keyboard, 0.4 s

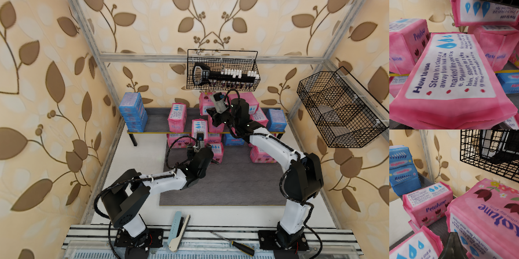R 68 589 612, -68 27 68, 71 0 70, 0. L 24 693 492, 4 26 96, 100 1 -4, 66. Camera 882, 0 77 64, 100 0 0

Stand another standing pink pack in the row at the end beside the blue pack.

L> r12 s12 x40
